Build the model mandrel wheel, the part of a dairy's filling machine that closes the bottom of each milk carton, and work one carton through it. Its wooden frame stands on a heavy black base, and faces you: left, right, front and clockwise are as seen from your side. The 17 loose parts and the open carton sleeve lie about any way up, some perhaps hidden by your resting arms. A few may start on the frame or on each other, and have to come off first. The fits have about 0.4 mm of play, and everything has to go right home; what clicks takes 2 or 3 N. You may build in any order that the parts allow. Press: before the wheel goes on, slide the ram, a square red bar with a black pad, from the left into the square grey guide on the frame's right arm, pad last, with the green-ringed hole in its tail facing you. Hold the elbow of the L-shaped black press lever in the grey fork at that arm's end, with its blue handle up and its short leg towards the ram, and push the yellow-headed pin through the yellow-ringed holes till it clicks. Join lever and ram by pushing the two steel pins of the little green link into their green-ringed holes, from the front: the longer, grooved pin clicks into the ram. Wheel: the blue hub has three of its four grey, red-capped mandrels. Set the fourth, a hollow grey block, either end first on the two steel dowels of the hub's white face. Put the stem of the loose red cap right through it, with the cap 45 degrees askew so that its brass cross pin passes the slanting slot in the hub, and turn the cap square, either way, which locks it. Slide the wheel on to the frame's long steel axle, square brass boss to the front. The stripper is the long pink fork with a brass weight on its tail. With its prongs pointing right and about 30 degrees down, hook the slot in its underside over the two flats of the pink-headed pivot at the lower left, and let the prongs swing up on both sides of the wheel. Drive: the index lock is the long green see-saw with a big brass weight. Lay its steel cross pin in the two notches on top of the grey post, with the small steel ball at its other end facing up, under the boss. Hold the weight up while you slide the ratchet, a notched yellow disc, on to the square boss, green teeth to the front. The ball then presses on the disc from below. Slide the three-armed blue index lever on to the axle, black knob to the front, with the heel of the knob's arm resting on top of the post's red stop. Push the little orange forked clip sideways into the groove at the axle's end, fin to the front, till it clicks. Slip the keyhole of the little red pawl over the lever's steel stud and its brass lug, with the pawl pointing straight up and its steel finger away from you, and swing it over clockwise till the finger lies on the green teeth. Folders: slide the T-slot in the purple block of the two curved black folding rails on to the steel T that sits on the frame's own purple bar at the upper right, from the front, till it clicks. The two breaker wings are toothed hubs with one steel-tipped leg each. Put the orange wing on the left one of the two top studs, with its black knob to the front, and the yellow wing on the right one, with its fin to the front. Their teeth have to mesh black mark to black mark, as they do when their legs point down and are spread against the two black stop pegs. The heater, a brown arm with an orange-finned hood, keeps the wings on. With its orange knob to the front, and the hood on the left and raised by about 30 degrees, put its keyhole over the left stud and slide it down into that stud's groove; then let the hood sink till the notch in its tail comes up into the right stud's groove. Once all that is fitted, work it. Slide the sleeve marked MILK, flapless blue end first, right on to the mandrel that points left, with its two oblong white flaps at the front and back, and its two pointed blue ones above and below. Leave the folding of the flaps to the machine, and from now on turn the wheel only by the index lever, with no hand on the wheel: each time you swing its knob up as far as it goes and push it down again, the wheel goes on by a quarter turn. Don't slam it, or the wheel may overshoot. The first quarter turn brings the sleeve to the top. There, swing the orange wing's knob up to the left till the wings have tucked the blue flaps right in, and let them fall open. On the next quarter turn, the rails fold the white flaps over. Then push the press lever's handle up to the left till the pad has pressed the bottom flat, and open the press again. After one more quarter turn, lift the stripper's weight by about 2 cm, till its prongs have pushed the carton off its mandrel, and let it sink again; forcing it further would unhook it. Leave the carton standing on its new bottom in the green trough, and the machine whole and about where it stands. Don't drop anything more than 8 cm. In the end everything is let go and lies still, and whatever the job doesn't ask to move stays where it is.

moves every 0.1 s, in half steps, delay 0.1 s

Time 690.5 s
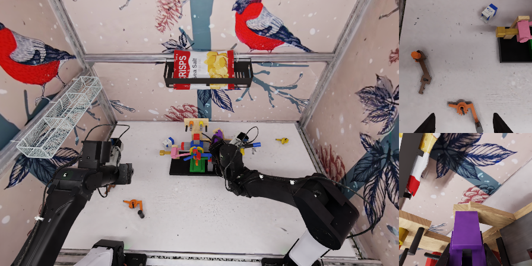C547 R511649388482516597557582497030 L424649348501580561600501496060

R513492519
R513492519
R513492519
R515492519
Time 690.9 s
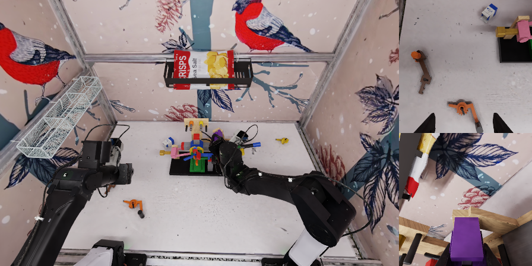C547 R511649390482516597557582497030 L424649348501580561600501496060

R515492521502506502490
R515492517502506502490
R515492517502506502490
R515492513502506502490
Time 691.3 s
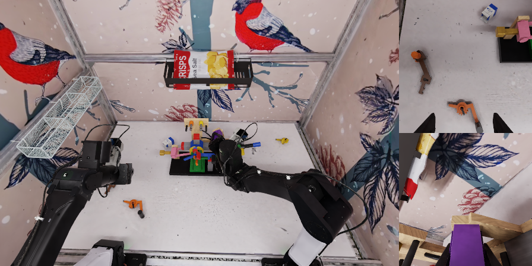C547 R511649392482516597557582497030 L424649348501580561600501496060

R515492511502506502490
R515492511502506502490
R515492511502506502490
R515492511502506502490
R515492511502506502490
R515492511502506502490
R515492511502506502490
R515492511
R511494509502504502490
R506496506500502500490
R502498502
R502498504500500500527
R502498504500500500527
R502500502500500500520
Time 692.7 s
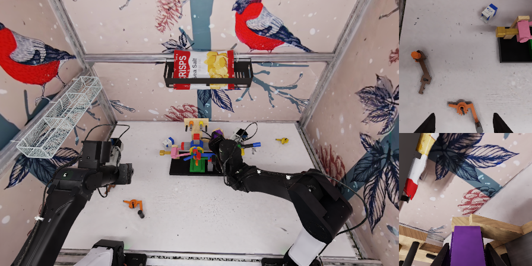C547 R511648393482516597557582497046 L424649348501580561600501496060

R502504500
R500506500
R500506500
R500506500
R500506498
R500506498
R500506498
R500506498
R500506500
R500506498
R500506498
R500506500
R500506500
R500506498
R500506498
R500506498
R500506500
R500506498
R500506498
R500506500
R500506500
R500506498
R500506500
R500506500
R500506498
R500506498
R500506498
R500506498
R499506490 L504518498490496497494
R499504482 L506536494478492491494
R504504460 L511572487453486486484
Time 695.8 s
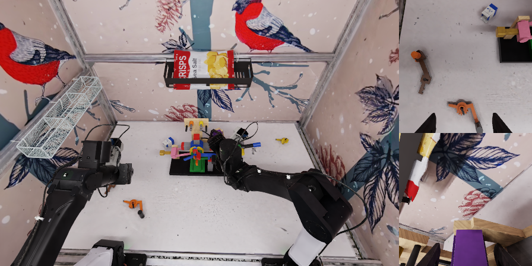C547 R511648393483516597557582497056 L424649348501580560600501497057

R511500439 L515600481433480484488
R530488422498500496500 L520612469417474482487
R548476417498498494500 L522612457411470483493
R563482439495502484500 L521600447413468487495
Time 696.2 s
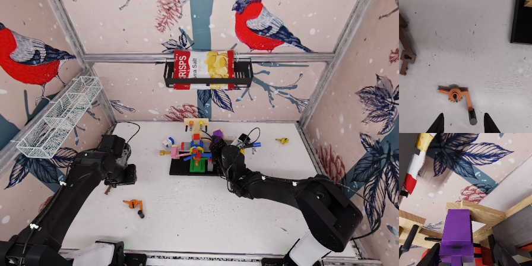C547 R513649385481518597558581496056 L426666348502596528600496507039

R568500458489502475500 L519588441417466490500
R559518481484502467500 L517578445432470494500
R557532489480500461500 L515572447444476497500
R550532489478498459500 L511552451462484498500
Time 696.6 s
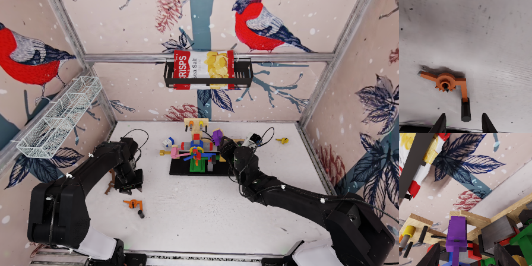C547 R522645380484520597564577495056 L428682343505599490597497523036

R545526488478494461500 L507540452472490499500
R545516486478494463500 L506524460480496501500
R547504483480494465500 L504512470486498501500
R547498481482492467500 L505508476488498501500
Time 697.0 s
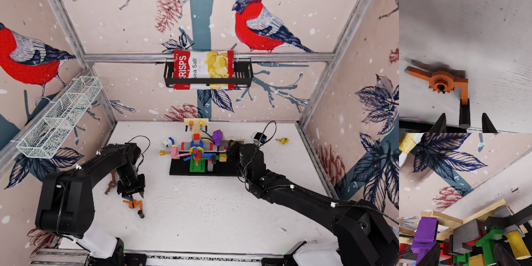C547 R530650379489533594577563487056 L429687340506598481596499528036

R549498477480492467500 L505506474488498501500
R551504471478490465500 L505506474488500501500
R550506467476490463500 L505506472488500501500
R558508457472488461500 L503506472486500501500
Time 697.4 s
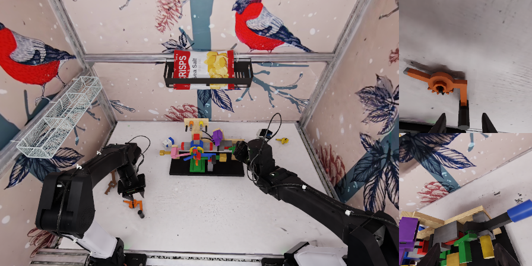C547 R539650378493542590586549484056 L429688340506598481596499528036

R563510449468486460500 L503504472486500501500
R571510434464484460500 L503504472486500501500
R572512422460480460500 L503504472488500501500
R577516398454476458500 L503504472488500501500
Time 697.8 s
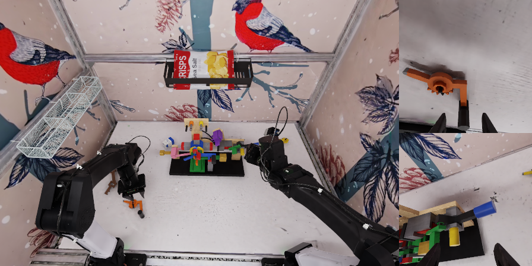C547 R549651372498555583594530483056 L429688340506598481596499528036

R578520378448472459500 L503504472486500501500
R573516360446470463500 L503504472488500501500
R568512352446470469500 L503504472488500501500
R547508375457476478500 L503504472488500501500
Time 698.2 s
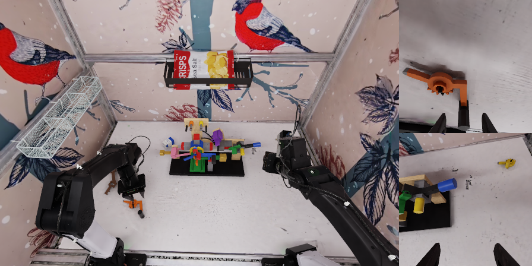C547 R563650358503570571599509487056 L429688340506598481596499528036

R531506400467482486500 L503504472488500501500
R511510433478486491500 L503504472488500501500
R502508456486490497500 L503502476488500501500
R497504472492494498500 L501500480490498501500
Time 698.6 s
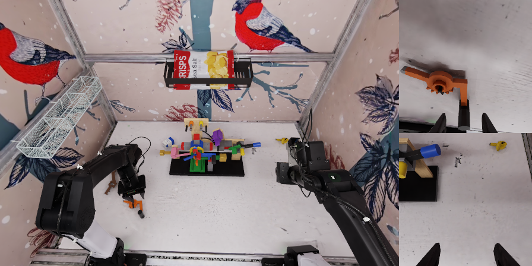C547 R569650346504579561600500493056 L429688339506598479596500528036

R497498480 L501500486492498500500
R499496484 L499500488494500500500
R497496486 L499500490494500500500
R497494486 L499500490494500500500
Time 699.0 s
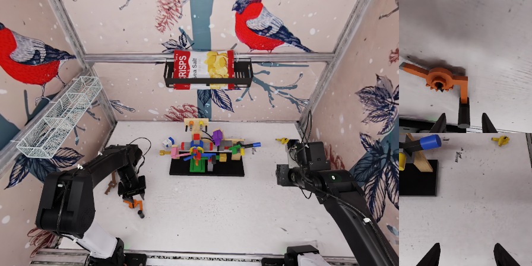C547 R569651344504581559600499495056 L430688338506597478596500528036

R497494486 L499500490
R497494486 L499500490
R497494486 L499500490
R499494488 L500500492
R499494490 L500500494
R500496494
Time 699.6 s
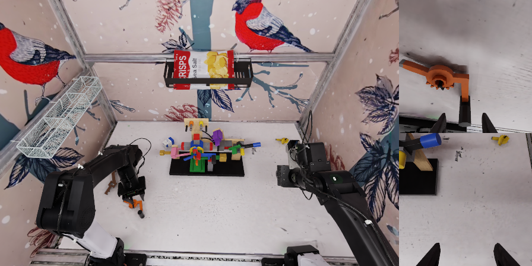C547 R569651343504581559600499495056 L430688337506597476596501528036

R498498496
R498498496
R498498496
R498498496
R498498498
R500498498
hold
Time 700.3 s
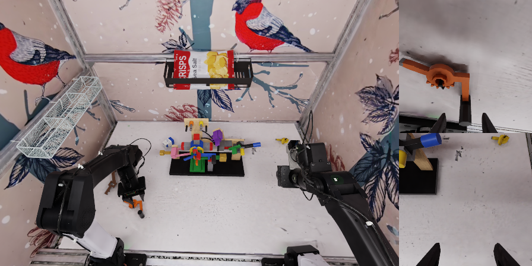C547 R569650343504581559600499495056 L429688337506597476596501528036

hold
L502508502
L504516502502500500500
L506528498
L508536500
L508536504506498498500
L507526512508498498500
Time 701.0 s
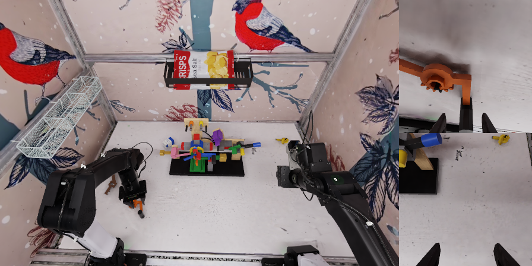C547 R569650343504581559600499495056 L430692334506596473596502528036

L505520512508498498500
L505518512508500500500
L502518508
L502520506504500500500
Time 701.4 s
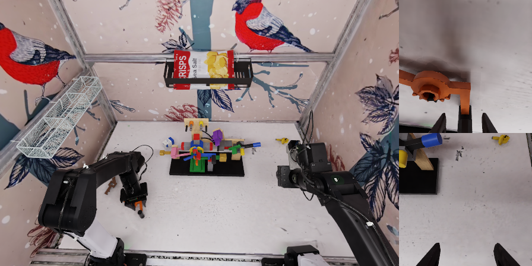C547 R569650343503581559600499495056 L431695333506596474596501528036

L502516508
L502516506
L502512504
L502510506
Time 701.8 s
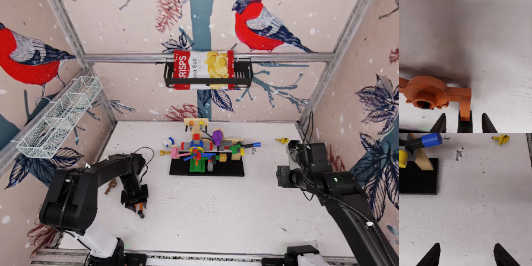C547 R569650343503581559600499495056 L431697332506596473596502528036

L503506510
L503502512
L503502512
L501502510
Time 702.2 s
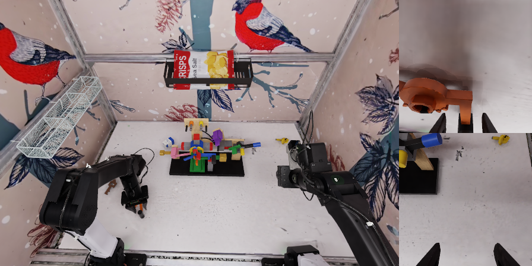C547 R569650343503581559600499495056 L431698332506596473596502528036

L501502510
L501502510
L501500510
L501500510
L500500508
L500500508
L500500508
L500500508
L500500508
L500500506
L500500506
L500500504
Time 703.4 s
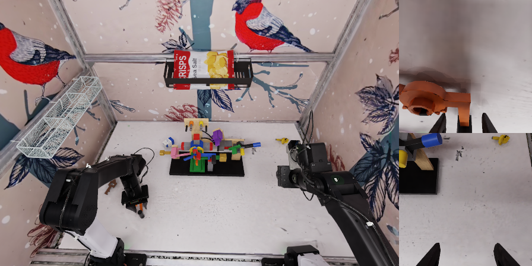C547 R569650343503581559600499495056 L431698333506596474596501528036

L500500502500500500464
L500500502500500500464
L500498502500500500485
L500498502500500500492
